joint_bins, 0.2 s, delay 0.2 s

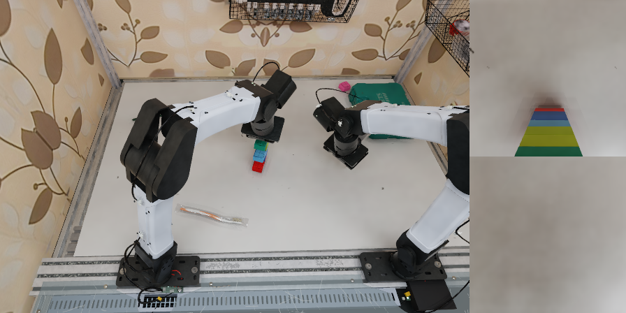R joints 27 99 62 -48 26 78, 311 -224 62, 27 -34 -90, -79 -62 0, 58. L joints -43 105 85 -45 -10 -21, 343 27 134, 41 -15 -90, -33 -94 0, 31. Camera -175 122 748, 58 -1 -81, -2 -100 0

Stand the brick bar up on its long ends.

128 128 128 128 128 128 159 128 127 127 127 128 128 168
